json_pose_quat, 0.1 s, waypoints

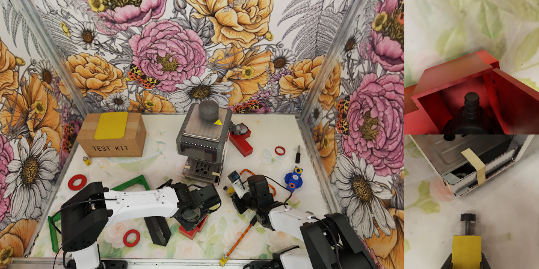R 268 -170 39, 57 44 -70, 62 -78 2, 22. L 167 -21 54, 17 -11 -98, 68 -70 20, 33. Camera -124 -52 883, 64 1 -77, 1 -100 -1
{"right": {"position": [0.268, -0.170, 0.039], "rotation": [0.121, -0.869, -0.306, -0.370], "gripper": 0.022}, "left": {"position": [0.167, -0.021, 0.054], "rotation": [0.083, 0.921, 0.375, 0.058], "gripper": 0.033}}

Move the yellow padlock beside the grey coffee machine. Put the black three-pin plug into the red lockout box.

{"right": {"position": [0.267, -0.170, 0.038], "rotation": [0.124, -0.870, -0.309, -0.363], "gripper": 0.016}, "left": {"position": [0.169, -0.023, 0.050], "rotation": [0.085, 0.920, 0.379, 0.055], "gripper": 0.027}}
